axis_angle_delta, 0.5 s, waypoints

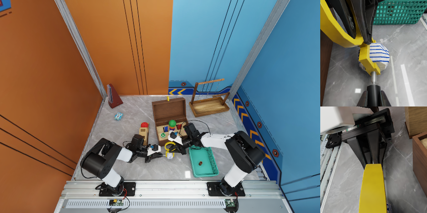R 201 -2 65, -21 85 -48, 94 3 -35, 10. L 185 67 30, 1 -90 -43, -100 -1 0, 15. Camera -127 59 879, 65 1 -76, 0 -100 -1

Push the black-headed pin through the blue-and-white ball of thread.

right position: 0.2 0.0 0.0; rotation: -0.43 -0.86 -0.26 1.3; gripper: 0.0
left position: 0.1 -1.4 -0.1; rotation: -0.89 0.28 -0.37 0.8; gripper: 0.0
